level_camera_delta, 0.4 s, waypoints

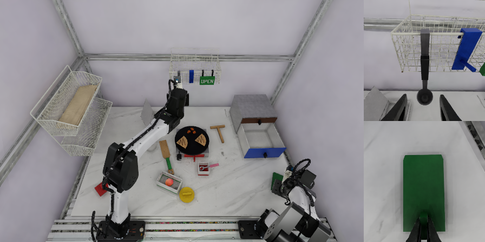R 489 866 299, 17 91 39, 90 1 -44, 9. L -10 556 670, 2 16 99, 100 -3 -1, 40. Camera 890, 1 76 65, 100 -1 0

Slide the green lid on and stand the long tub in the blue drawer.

R447471477504468497493 L462543454496524505501
